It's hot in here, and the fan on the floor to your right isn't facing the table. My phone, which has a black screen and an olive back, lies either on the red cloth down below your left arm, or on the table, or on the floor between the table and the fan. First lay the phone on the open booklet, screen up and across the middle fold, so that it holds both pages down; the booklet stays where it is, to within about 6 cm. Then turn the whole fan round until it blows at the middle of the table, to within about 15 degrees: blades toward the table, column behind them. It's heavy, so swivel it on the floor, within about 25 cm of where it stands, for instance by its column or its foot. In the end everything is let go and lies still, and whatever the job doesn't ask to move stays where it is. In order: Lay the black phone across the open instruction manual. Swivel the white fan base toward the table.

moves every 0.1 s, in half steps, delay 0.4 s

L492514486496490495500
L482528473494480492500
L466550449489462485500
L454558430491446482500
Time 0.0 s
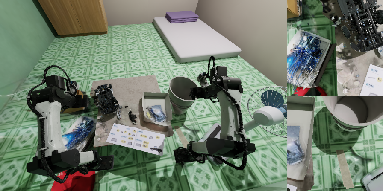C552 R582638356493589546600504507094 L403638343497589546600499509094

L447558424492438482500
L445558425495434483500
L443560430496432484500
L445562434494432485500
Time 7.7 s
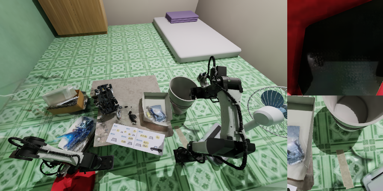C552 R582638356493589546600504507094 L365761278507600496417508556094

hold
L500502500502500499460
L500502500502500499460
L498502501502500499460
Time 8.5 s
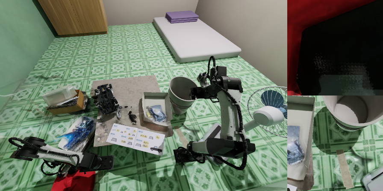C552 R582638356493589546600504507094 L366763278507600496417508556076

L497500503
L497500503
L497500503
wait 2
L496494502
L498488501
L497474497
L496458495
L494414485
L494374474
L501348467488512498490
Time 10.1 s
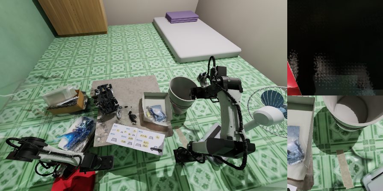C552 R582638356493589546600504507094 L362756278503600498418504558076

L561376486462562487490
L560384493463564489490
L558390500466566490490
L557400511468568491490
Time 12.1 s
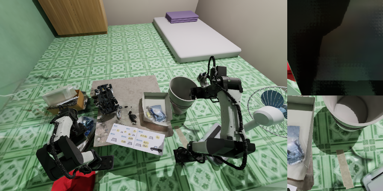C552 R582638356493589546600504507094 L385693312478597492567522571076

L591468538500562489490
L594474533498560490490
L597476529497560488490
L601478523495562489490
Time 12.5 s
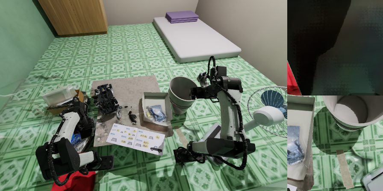C552 R582638356493589546600504507094 L398690322481598501589517542076

L603480520495562489490
L605482513495562489490
L606484506495562489490
L606486500494562490490
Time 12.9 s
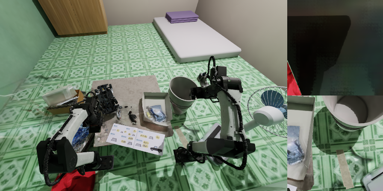C552 R582638356493589546600504507094 L413688330487599506599512508076

L607486497494562490490
L606490491494562492490
L606492484494562492490
L604494479495562493490
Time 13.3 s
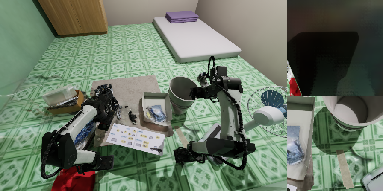C552 R582638356493589546600504507094 L431688334495600506596507472076

L602496480495562493490
L599498477496564495490
L596500475496564495490
L590504471497566497490
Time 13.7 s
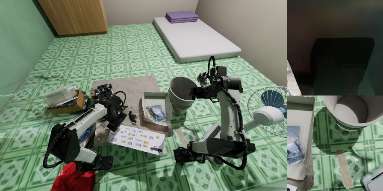C552 R582638356493589546600504507094 L448690332499600502580502439076

L583506470497566497490
L572510470498566501490
L566512471499568503490
L553514476501568508490
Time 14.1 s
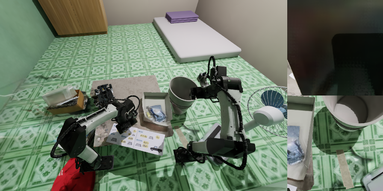C552 R582638356493589546600504507094 L464693328499600497553498415076

L541514483503568512490
L521512493506562515490
L508508503507558517490
L497500508508544514490
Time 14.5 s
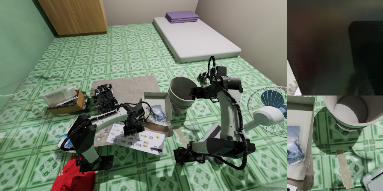C552 R582638356493589546600504507094 L475697324496600495524496403076

L494492511507532512490
L495492509508518508490
L494494507507510506490
L494500502506504504490
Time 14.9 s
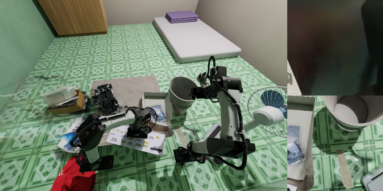C552 R582638356493589546600504507094 L481703320488599496488494401076

L494506500
L490510498
L485516495500500506490
L482516492501500508490
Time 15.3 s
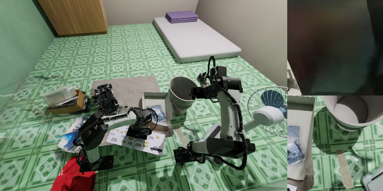C552 R582638356493589546600504507094 L481704321486599499478496403076

L484514492500498506490
L484510492500498506490
L484508492500498506490
L484506492500498506490
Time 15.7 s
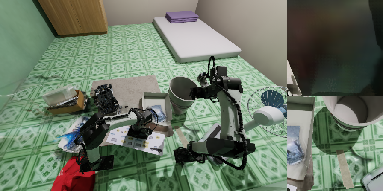C552 R582638356493589546600504507094 L482706322487599500476497403076

L483506490500498506490
L481506491500498506490
L481506491500498506490
L484502492500498506490
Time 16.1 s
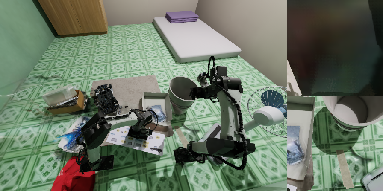C552 R582638356493589546600504507094 L482709322487599500476497403076

L484500492501498508490
L484498492500498506490
L484498492500498506490
L484498492500498506490
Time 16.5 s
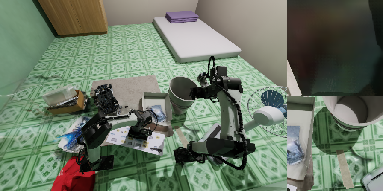C552 R582638356493589546600504507094 L482710322487599501476497403076

L484498492500498506490
L484498492500498506490
L484498492499498507490
L484498492499498507490
L484498492498498505490
L484498492498498505490
L484498493498498505490
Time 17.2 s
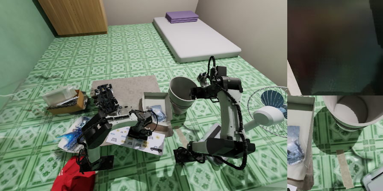C552 R582638356493589546600504507094 L482710322486599501476498403076

L486498493498498505490
L486498493496498506490
L486498493496500506490
L486498493496500506490
L488498492496500506490
L488498492498500505490
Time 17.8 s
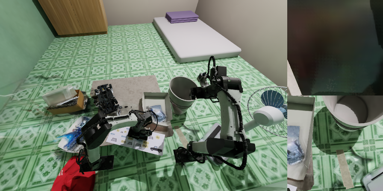C552 R582638356493589546600504507094 L482710322487599502477499403076

L488500492498500505490
L496498495
hold
hold
hold
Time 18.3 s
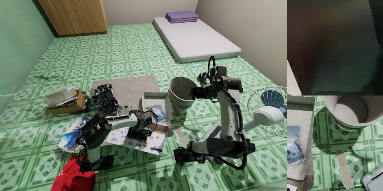C552 R582638356493589546600504507094 L481710322485599502477498403076

L506498500
L506498500
L505502502
L505506502
